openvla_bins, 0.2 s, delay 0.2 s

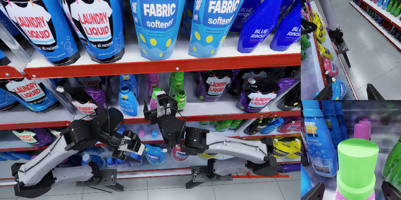R 23 -1 660, -29 -76 58, 95 -27 13, 87. L -39 203 616, 78 53 32, -38 82 -43, 53. Camera 969, -3 -54 -84

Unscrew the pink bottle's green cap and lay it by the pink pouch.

128 128 128 128 127 128 129 128 128 128 128 128 128 148
